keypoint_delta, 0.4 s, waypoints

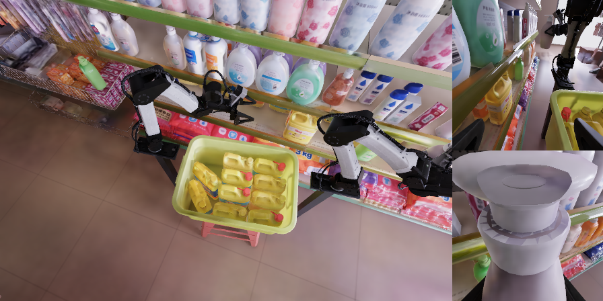R 743 698 330, 71 23 66, 69 -4 -73, 63. L 112 739 579, 98 7 -18, -17 -8 -98, 94. Camera 1077, 0 89 46, 100 0 0

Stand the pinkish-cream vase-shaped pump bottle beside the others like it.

R446466532512473486459493550 L555514482481486474507478478
